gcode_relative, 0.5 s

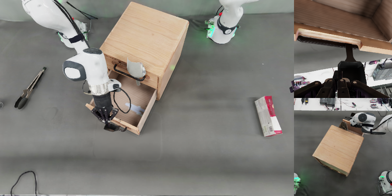R 670 332 216, 65 1 -76, 12 99 11, 4. Camera 848 541 1043, -34 -2 -94, 3 100 -3

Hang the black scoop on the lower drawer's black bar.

G91 G1 X-2.5 Y2.4 Z-42.2 A0.0 B0.0 C0.0 S0.0
